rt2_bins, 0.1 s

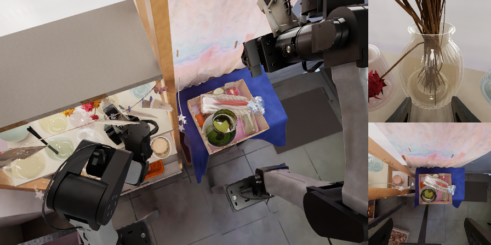R 278 -271 309, 48 0 -88, 2 -100 1, 92. L 376 116 30, 92 28 -27, 29 -96 1, 54. Camera 70 -3 751, 26 -11 -96, -36 -93 1

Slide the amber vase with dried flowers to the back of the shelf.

0 128 128 128 128 128 128 0 130 128 128 128 128 128 103
